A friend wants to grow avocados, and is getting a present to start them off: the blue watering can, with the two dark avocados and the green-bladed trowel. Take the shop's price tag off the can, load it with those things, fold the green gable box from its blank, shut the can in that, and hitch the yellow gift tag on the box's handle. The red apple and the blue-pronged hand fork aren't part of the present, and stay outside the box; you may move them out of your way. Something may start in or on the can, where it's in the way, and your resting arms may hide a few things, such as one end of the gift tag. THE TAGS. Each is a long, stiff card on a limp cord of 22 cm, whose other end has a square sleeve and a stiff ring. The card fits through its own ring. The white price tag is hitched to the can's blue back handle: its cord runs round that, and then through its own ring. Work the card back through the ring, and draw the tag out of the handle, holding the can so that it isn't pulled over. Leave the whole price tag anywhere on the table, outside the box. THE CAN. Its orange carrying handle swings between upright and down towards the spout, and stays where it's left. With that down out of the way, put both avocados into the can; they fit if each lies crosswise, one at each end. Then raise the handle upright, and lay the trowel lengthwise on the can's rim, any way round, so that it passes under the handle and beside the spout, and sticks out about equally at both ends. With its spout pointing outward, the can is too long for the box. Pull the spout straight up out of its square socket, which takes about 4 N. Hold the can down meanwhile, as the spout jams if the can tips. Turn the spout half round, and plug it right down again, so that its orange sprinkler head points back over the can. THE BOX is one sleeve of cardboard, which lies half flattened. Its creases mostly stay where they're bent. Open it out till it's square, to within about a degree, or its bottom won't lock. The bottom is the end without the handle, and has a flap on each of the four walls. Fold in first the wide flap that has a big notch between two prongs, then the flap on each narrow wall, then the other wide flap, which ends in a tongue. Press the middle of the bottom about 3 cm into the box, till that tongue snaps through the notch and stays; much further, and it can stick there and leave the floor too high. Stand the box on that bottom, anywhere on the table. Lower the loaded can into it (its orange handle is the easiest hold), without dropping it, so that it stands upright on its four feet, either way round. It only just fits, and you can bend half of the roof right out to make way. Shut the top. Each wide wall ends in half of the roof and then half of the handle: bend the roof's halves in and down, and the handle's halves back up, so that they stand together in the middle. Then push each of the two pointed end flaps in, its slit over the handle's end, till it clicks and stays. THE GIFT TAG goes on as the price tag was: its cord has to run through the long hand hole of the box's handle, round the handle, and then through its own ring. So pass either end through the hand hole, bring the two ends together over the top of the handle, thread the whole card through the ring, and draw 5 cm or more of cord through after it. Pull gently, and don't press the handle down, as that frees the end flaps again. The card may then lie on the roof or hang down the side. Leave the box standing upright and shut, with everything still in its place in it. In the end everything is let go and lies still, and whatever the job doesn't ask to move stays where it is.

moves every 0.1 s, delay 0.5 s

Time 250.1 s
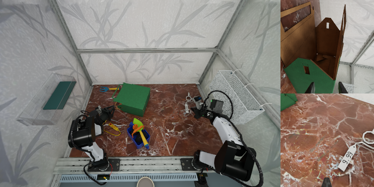C550 R600682371465562571588496547000 L451693377549519585502402520031

R496502501 L499476509511501503500
R497502501 L499477508511501503500
R497502501 L499477508511501504500
R498502501 L499478508510501504500
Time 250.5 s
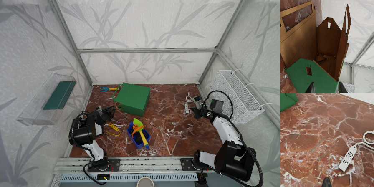C550 R600682371465561571588496547000 L451694377549518585502402520031

R498502501 L499478508510501504500
R498503501 L500478508510502504500
R498503501 L500478508510502504500
R498503501 L500478508510502503500
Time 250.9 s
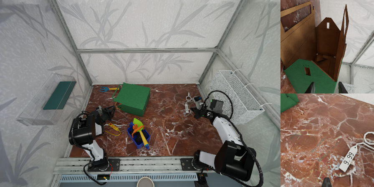C550 R599682371464561571588497547000 L451693377549518586502402519031

R498503501 L500479507510502503500
R498503501 L500479507510502503500
R498502501 L500479507510502503500
R498501501 L500479507510502504500
L500479507510502503500
L500481506509502503500
L500483505508502503500
L500484504507502503500
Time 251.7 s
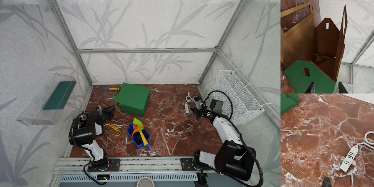C550 R599682371463561570588498547000 L451693377548518586502402519031

L500485504507502503500
L501485504507502503500
L501485504507502503500
L501485504507502503500
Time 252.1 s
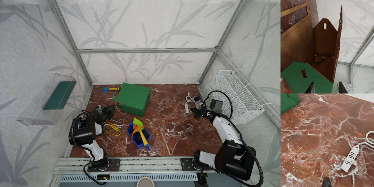C550 R599682371463561570588499547000 L451692378548516586502401517031

L501485504507502503500
L500485504507502503500
L501486503507501503500
L501489501506501502500
L500491501505501502500
L500493500504501502500
L500494500503501502500
L500494500503501502500
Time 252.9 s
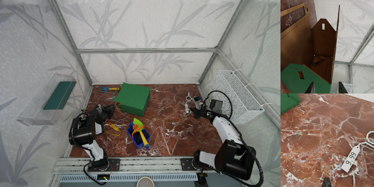C550 R599682371463561570588499548000 L451690379549515586503401515031

L500494500503501502500
L500494501503500502500
L500494501503500502500
L500494501503500502500
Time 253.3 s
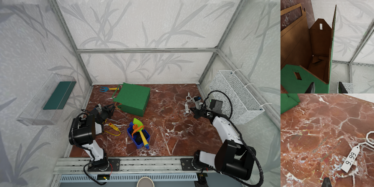C550 R599682371463561570588499548000 L451689379549513586504401513031

L500494501503500502500
L500494501503500502500
L500494501503500501500
L500494501
L500495501
L500495501
L500496500
L500497500
L500497500
L500497500
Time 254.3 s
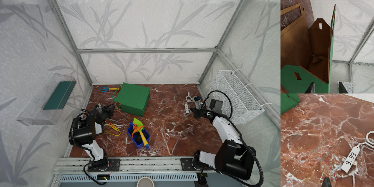C550 R599682371463561570588499548000 L451689379549513586505401512031

L500497500
L500497500
L504498507
L508499515
L510500521
L508505521
L504509516497498499500
L503508513497498499500
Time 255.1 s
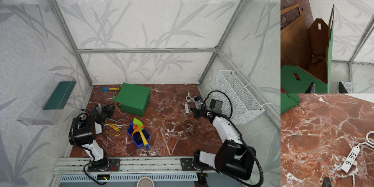C550 R599682371463561570588499548000 L451688379549512586505401511031

L502508512497498499500
L503509511497498499500
L501511508496498499500
L501511507496498499500
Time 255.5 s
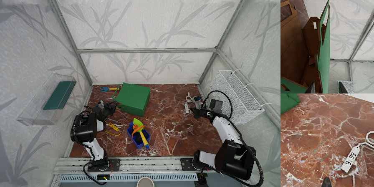C550 R599682371463561570588499548000 L455687385551510585506401508031

L501511508496498498500
L502511510496498498500
L501511508496498498500
L500509505496498498500
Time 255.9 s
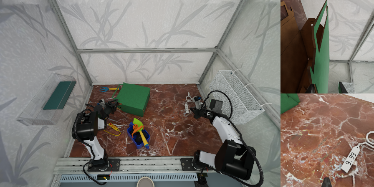C550 R599682371463561570588499548000 L457686388551509585507400507031

L498508503496498498500
L498508503496499498500
L498508502496499498500
L499509502496499498500
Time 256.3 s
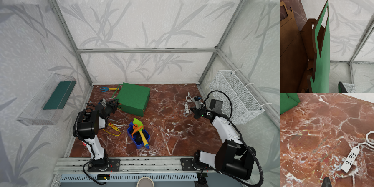C550 R599682371463561570588499548000 L458687390551510586507400507031

L499510501495499498500
L499510501495499498500
L499510501495499498500
L499510501496499498500
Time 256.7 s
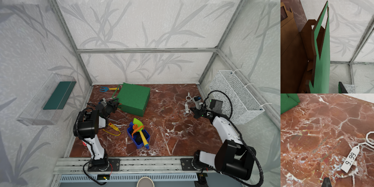C550 R599682371463561570588499548000 L458687391550509586507400507031

L499510501495499498500
L499510501496499498500
L499509501496499498500
L499508501496499498500
L499508501497499499500
L499508501497499499500
L499508501497500499500
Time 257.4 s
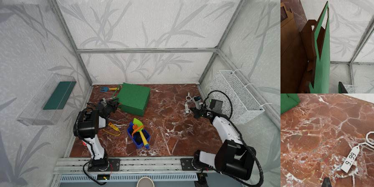C550 R599682371463561570588499548000 L458687391550510586507400507031

L499508501497500499500
L499508501497500499500
L499507501497499499500
L499507501497499499500
L499507501497499499500
L499507500497500499500
L499507500497500499500
L500507500497500499500
L499507501497499499500
L499507501497499499500
L499507501497499499500
L499507500497500499500
L499507500497500499500
L500507500497500499500
L499507501497499499500
L499507501497499499500
L499507501497499499500
L499507500497500499492
L499507500497500499492
L500507500497500499484
L499507501497499499485
L499507501497499499488
L499507501497499499491
L499506501497500499494
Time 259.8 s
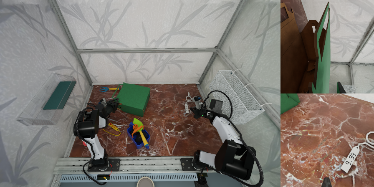C550 R599682371463561570588499548000 L458687391550510586507401508026

L499507500497500499500
L499509499496500499500
L499510499496499499500
L499510499496499499498
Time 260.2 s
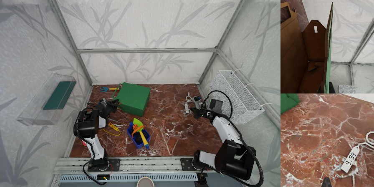C550 R599682371463561570588499548000 L458687391550510586506401508005

L499510499496499499498
L499509499496500499498
L500510499496500499498
L500510499496500499498
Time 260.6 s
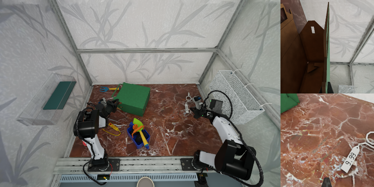C550 R599682371463561570588499548000 L458687392550509586507400507003

L499510499496500499498
L499509499496500499498
L499510499496500499498
L499510499496499499498
L499510499496499499498
L499510499496499499498
L500510499496500499498
L500510499496500499498
L505508503498504503498
L510506508499508507498
L513505511501510511498
L516509509501512514498
L517508506502512516498
L517508504503512517498
L516507502504511519498
L515507499505511520498
L513506496506509522498
